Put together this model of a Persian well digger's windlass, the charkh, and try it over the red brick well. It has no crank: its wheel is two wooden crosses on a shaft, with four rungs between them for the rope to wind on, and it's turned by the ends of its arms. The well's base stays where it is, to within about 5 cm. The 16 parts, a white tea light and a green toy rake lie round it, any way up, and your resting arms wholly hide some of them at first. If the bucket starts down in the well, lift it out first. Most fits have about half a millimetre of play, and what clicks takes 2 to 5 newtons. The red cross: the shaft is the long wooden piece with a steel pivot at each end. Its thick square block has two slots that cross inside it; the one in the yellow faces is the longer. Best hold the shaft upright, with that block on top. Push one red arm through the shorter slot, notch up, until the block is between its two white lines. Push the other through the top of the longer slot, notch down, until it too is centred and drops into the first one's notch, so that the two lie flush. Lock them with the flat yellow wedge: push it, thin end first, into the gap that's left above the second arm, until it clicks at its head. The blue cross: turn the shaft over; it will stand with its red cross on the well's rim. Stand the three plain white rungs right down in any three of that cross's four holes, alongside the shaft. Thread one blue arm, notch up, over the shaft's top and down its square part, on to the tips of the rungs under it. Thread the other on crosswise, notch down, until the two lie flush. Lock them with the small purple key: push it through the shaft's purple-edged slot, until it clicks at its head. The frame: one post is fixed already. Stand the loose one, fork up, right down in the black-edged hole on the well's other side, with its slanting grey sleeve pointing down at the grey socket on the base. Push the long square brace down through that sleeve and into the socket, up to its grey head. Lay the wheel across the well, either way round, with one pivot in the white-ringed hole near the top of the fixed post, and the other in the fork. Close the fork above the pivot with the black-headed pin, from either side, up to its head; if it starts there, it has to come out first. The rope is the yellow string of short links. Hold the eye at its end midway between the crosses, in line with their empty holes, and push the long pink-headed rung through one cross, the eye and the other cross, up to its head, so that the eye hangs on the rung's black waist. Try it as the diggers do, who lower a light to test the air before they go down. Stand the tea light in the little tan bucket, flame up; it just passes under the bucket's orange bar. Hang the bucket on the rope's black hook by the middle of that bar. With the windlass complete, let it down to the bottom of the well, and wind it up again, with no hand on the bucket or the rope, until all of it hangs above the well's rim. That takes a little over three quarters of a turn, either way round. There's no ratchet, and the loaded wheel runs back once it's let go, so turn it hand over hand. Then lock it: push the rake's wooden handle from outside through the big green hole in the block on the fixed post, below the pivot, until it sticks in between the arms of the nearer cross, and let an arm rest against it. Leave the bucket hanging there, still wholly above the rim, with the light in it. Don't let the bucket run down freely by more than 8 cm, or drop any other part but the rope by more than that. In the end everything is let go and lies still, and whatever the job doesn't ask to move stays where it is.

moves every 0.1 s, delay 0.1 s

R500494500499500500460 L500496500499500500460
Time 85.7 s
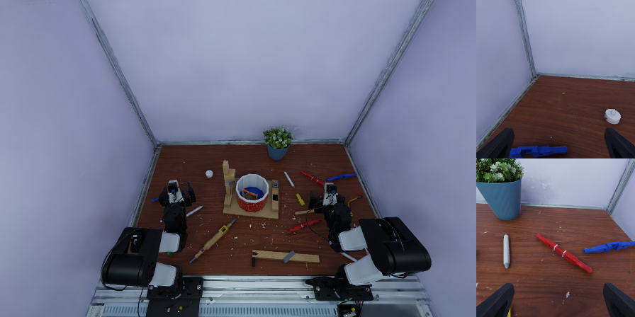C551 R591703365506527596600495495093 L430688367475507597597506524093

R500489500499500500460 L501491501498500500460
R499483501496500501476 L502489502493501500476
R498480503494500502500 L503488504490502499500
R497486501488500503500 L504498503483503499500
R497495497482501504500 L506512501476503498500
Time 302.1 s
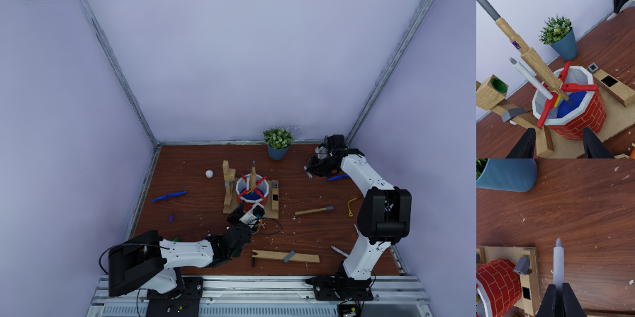C551 R577692386467587538587543478010 L507686341529523593577551463049

R487469472480510514490
R482468473479510514490
R478469474478511515490
R470472476477511515490
R463477477475511516490
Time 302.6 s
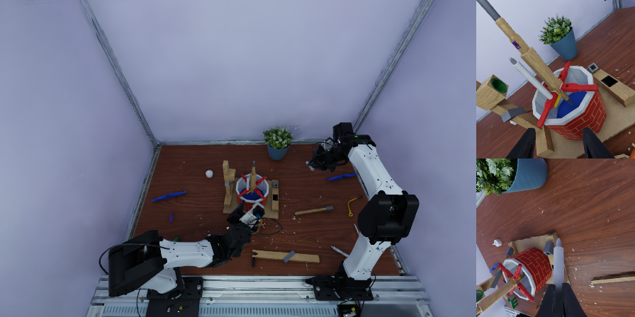C551 R573675382459585532576551460010 L507686341529523593577551463049

R455485479474509515490
R452489481474509515490
R456493483475509513490
R456498485475510512490
R454501487475510512490
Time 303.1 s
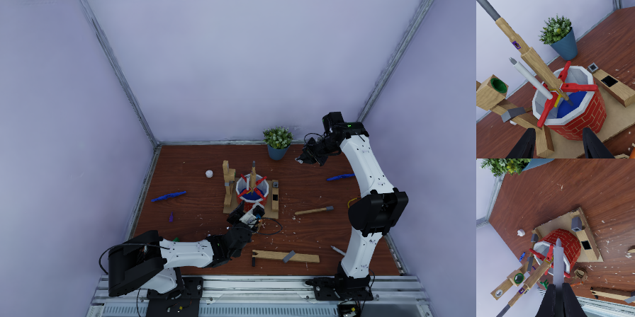C551 R558665380449583523562554443010 L507686341529523593577551463049

R456504488476510511490
R454508488475510511490
R454510488474511511490
R462510489477510509490
R462513489475511508490
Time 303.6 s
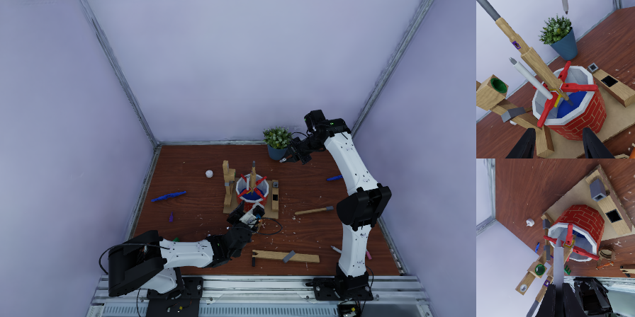C551 R541664378441579513547547426010 L507686341529523593577551463049

R461514490474512508490
R459518490472513508490
R459521489470513508490
R471517492477510506490
R475518493477510505490
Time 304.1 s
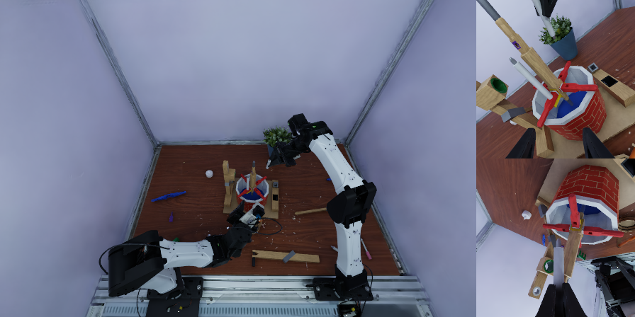C551 R527668376435576502532530410010 L507686341529523593577551463049

R478518494478510504490
R479520493478509504490
R481523492480507503490
R485524492483505502490
R488523493485503502490
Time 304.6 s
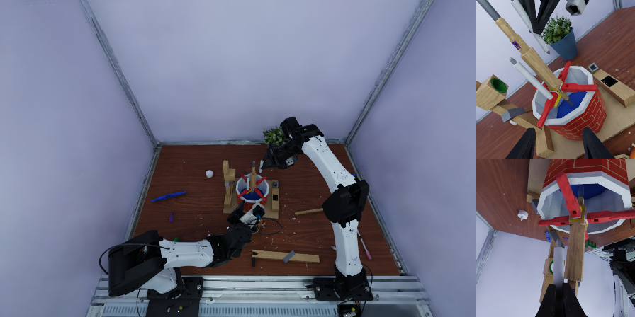C551 R520671375431572498519515403010 L507686341529523593577551463049

R489519493488502501490
R491519492489501501490
R493521491489500500490
R495521490489499500490
R495517490491499500490
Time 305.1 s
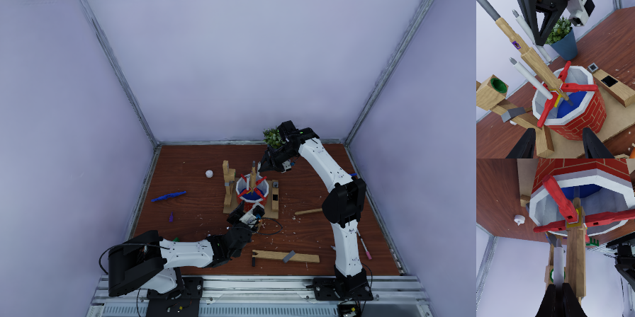C551 R518675375430572495515508401010 L507686341529523593577551463049

R495516491491499500490
R496513491492498500490
R496510491493498500490
R496510491493498500490
R496510491493498500490
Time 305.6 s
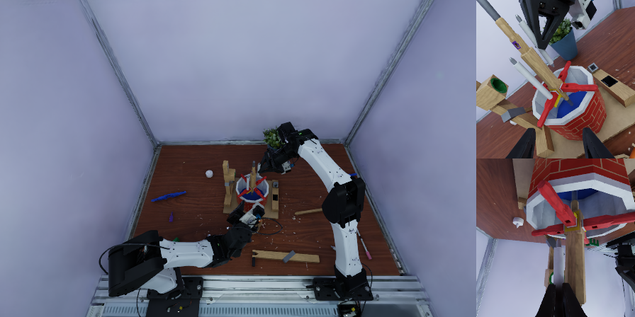C551 R518676374430572494514506401010 L507686341529523593577551463050

R497510492494498500490
R498509494494499500490
R500505496496499500490
R501502497
hold
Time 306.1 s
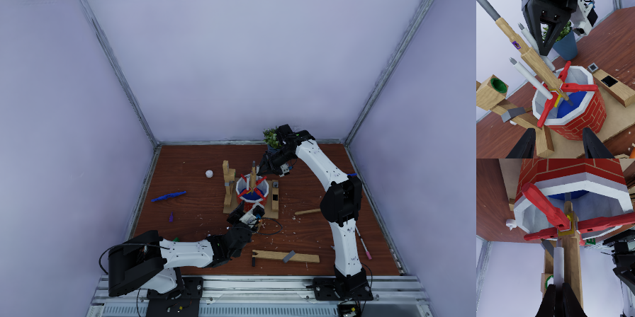C551 R517679373430571489515500401010 L507686341529523593577551463050

R501498500
R500498501
R500498501
R500498501
R500498501
R500498501
R500498501
R500498501
R500498501
R501501502502499500490
R502504502
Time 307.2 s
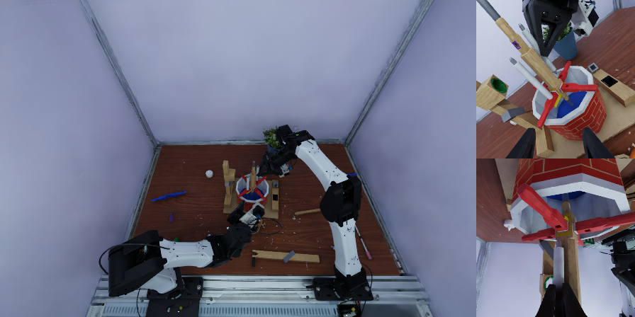C551 R517679372430571489516500401010 L507686341529523593577551463050

R503505502
R503508501500499499490
R502511499
R502511499
R502510499
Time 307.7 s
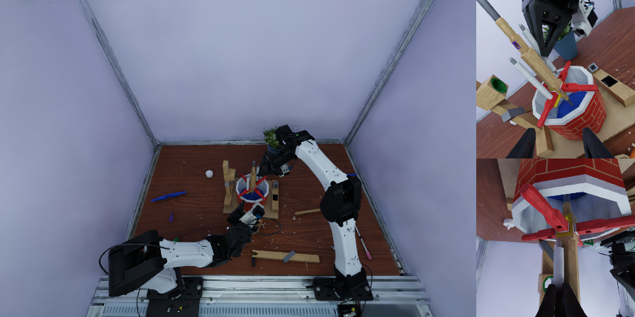C551 R517680372430571488518501402010 L507686341529523593577551463050

R501506501
R501505501
R501505501
R501504500
R501503500
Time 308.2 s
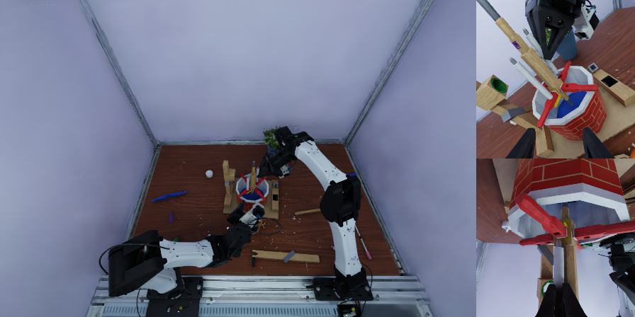C551 R517681372431571487518500402010 L507686341529523593577551463050

hold
hold
R501498501
hold
hold
R501498501
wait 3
R502498502
R503498504501499500490
R503500505
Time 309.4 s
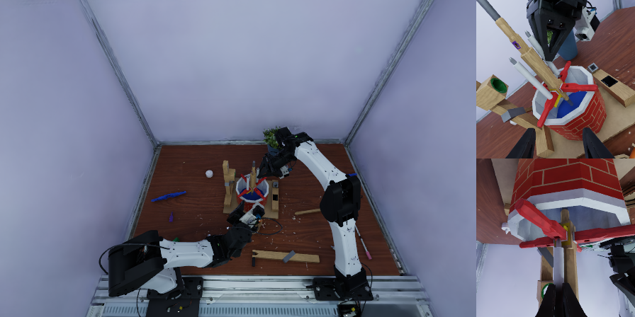C551 R517682372431571488518501402010 L507686341529523593577551463050

R503504504
R502512501497499499490
R500515499496499499490
R500514499496500499490
R500514498496500499490
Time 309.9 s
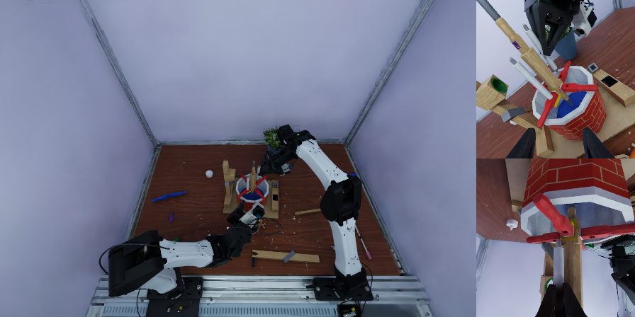C551 R518680374430571490519504402010 L507686341529523593577551463050

R500513498496500499490
R500513497496500499490
R500512498496500499490
R500512498496500499490
R500511498497500499490
